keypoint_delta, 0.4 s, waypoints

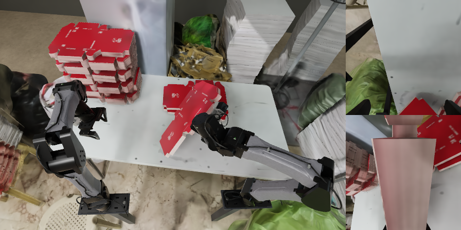R 116 654 427, -16 52 84, 79 58 -21, 20. L -313 745 430, 26 96 -5, 16 1 99, 90. Camera 907, 1 83 56, 100 -1 0

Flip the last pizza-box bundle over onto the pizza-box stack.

R494489551528479513489464519 L500500500501500504499500495
